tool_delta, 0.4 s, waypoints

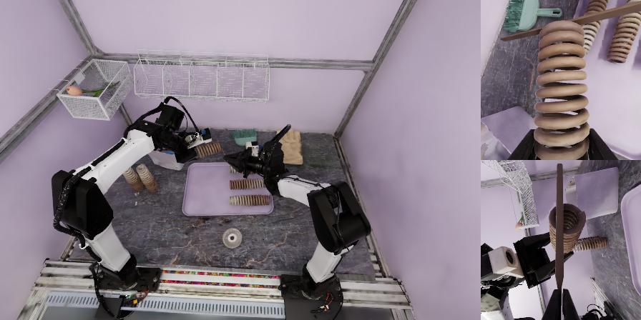R -40 610 487, -92 13 36, 7 98 -18, 5. L -168 626 524, 37 85 37, 36 24 -90, 46. Camera 824, 1 79 62, 100 -1 0

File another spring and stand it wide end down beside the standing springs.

R528504529499497501495 L501501499500500500454
